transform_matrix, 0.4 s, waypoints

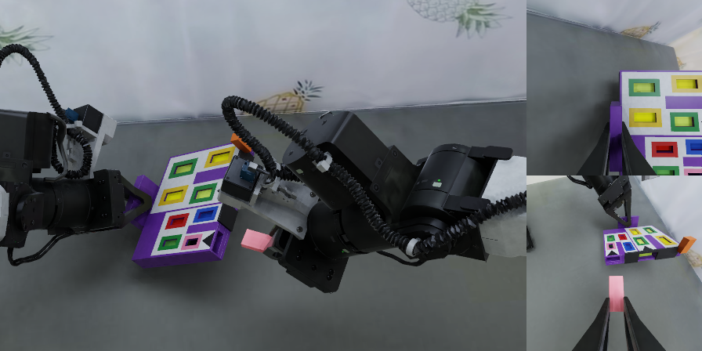R 194 -7 153, 33 51 -79, 90 -42 11, 18. L 320 154 58, 39 -65 -65, -29 -76 58, 12. Camera -183 35 808, 58 -4 -81, -7 -100 0
right matrix: 0.276 0.902 0.334 0.194 0.750 -0.419 0.512 -0.007 0.602 0.109 -0.791 0.153; gripper: 0.018
left matrix: 0.874 -0.286 0.393 0.320 0.042 -0.762 -0.647 0.154 0.485 0.581 -0.654 0.058; gripper: 0.012

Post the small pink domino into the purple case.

right matrix: 0.395 0.815 0.425 0.201 0.801 -0.532 0.276 0.000 0.451 0.232 -0.862 0.161; gripper: 0.000
left matrix: 0.873 -0.288 0.394 0.320 0.042 -0.761 -0.648 0.154 0.486 0.582 -0.652 0.058; gripper: 0.000
